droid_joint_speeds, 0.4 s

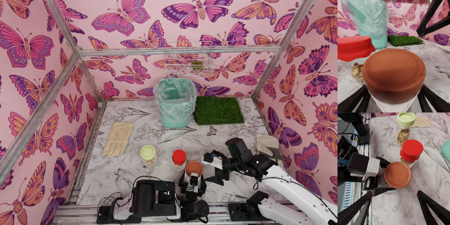R joints 30 54 37 -39 -32 -38, 155 -104 150, 12 70 -70, 99 -17 0, 95. L joints -91 122 40 54 -77 -27, 161 -48 62, 97 -21 -12, -21 -98 -1, 84. Camera -109 66 893, 63 0 -77, -2 -100 -2

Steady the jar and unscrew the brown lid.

[0.00, 0.00, 0.00, 0.00, 0.00, 0.00, 0.00, -0.01, 0.00, 0.02, -0.08, -0.02, -0.06, 0.55]
